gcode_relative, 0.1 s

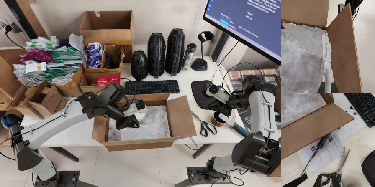R 272 -383 227, 26 59 -77, 88 -47 -6, 14. L 179 -29 249, -21 -70 -68, -95 -3 32, 8. Camera -96 -46 911, 55 0 -83, -3 -100 -1

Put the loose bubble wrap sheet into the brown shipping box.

T1 G91 G1 X-0.3 Y1.6 Z-4.3 A0.5 B-0.5 C2.4 S6.9
T2 G91 G1 X12.7 Y0.4 Z-5.4 A-0.3 B-0.8 C-0.2 S0.0
